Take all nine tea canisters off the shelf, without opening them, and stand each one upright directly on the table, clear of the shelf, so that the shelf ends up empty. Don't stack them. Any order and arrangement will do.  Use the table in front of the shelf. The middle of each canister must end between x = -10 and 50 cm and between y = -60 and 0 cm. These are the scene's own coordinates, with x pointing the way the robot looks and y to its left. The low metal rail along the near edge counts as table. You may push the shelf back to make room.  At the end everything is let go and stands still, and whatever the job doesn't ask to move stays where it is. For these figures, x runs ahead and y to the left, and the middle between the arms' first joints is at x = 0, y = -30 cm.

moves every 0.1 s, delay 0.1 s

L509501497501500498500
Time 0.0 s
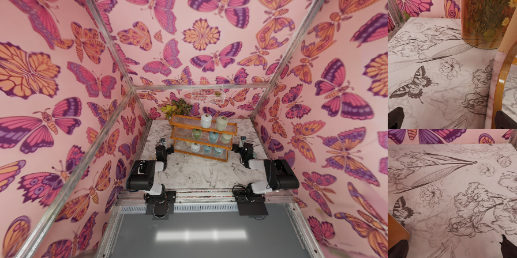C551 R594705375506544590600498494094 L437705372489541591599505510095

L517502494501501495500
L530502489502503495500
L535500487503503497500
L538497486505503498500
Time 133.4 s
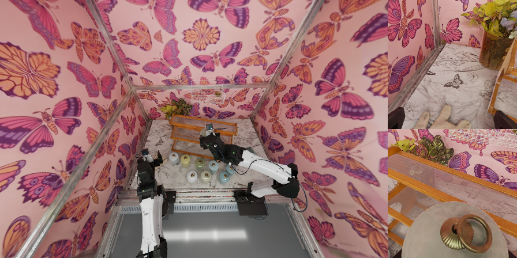C551 R517640351477537590596494527075 L426668334475527593597500526093

R480502490504499507490 L506499503501504500500
R479505490504498507490 L506499503501504500500
R478506489504498507490 L506499503501504500500
R472511486504497507490 L506499502501504500500
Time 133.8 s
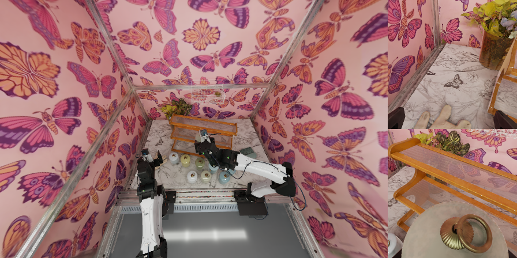C551 R509645345471537588594495533075 L426668334475527593597500526093

R478506490503498507490 L505499502501504500500
R478507490503498507490 L505499502501504500500
R477506490503498508490 L506499503501504500500
R471510486503497508490 L506499503501504500500
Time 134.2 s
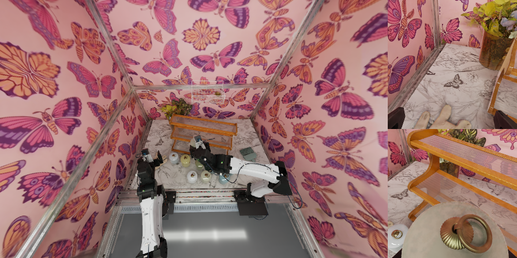C551 R501652341466537586592494539075 L426668334475527593597500526093

R478507489503497507490 L506499503501504500500
R478509490503497507490 L505499502501504500500
R477509490503497508490 L505499502501504500500
R470512487503496508490 L506499503501504500500
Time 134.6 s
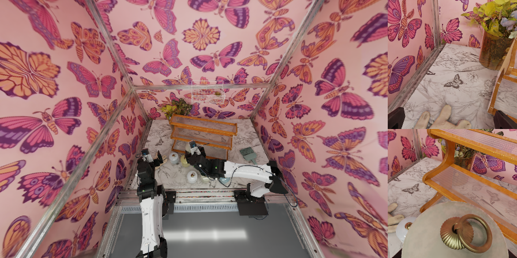C551 R494659336461537584590495544075 L426668334475527593597500526093

R477508489502497507490 L506499503501504500500
R477509489502497507490 L506499503501504500500
R477509490503496508490 L506499502501504500500
R471514487503495508490 L505499502501504500500
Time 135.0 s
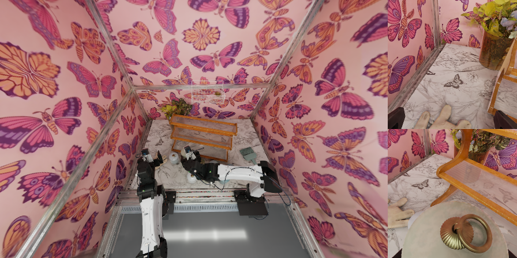C551 R486665332456536582587495548075 L426668334475527593597500526093

R477510489502496506490 L505499502501504500500
R476511490502495506490 L506499503501504500500
R475510491502495508490 L506499503501504500500
R470515489503494508490 L506499502501504500500
